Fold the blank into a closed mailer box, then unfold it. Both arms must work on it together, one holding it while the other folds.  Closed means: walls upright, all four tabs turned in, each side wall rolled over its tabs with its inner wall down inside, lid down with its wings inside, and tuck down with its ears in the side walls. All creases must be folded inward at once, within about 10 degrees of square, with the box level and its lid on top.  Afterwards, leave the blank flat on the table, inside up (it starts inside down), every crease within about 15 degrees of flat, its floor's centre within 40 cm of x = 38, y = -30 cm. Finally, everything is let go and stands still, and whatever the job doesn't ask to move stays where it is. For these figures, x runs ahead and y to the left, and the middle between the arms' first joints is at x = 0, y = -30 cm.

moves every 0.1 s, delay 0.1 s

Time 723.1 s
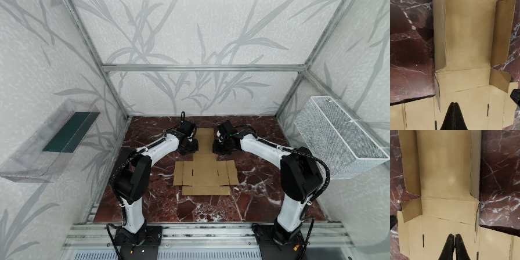C550 R527680359463589525592538499000 L499680360536589526593462501000

R497499503 L507497504
R499499502 L507497504
R499499502 L507497504
R500499501 L507497503
L507497503
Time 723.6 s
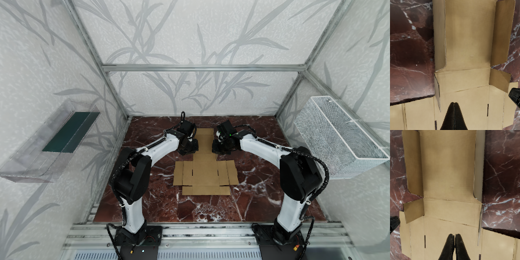C550 R526680359462589525592540499000 L499680360536589526593462501000

L506498503
L505498503
L505498503
L505498503
L505498502
L504498502
L504498502
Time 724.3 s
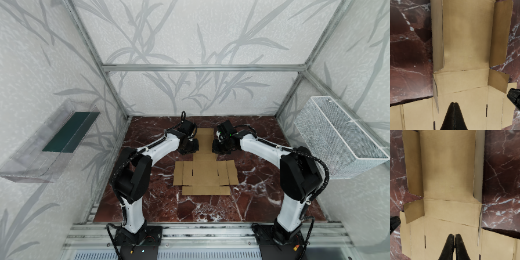C550 R526680359462589526592540499000 L500680360536589526592462501000

L504498502
L504498502
L503498502
L503499501
L503499501
L503499501
L503499501
L503499501
R500509500 L502508501
R500518500 L502518501
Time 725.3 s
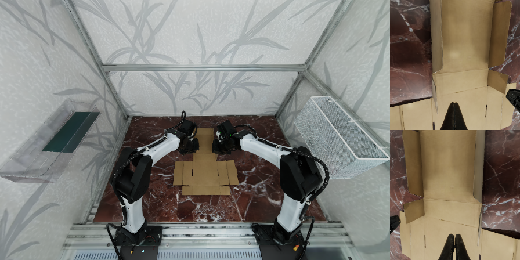C550 R526680359462589526592540499000 L500679361537589527592462501000

R501528499 L501527500
R503538496 L500534498
R510533496 L493528497
R516523498 L487519499
R520514500 L481511500
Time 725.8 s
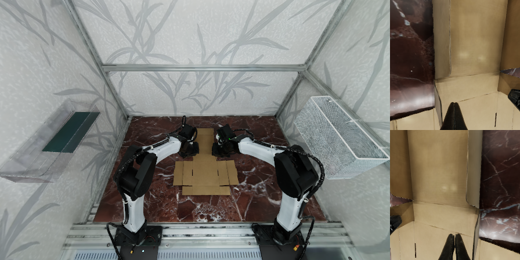C550 R527688359462589526592540499000 L500688360537589526592462501000

R521511499 L478508502
R519512496 L477508502
R517511494 L480507500502502500500
R515510495 L482507499503502500500
R515509495 L482507499503502499500
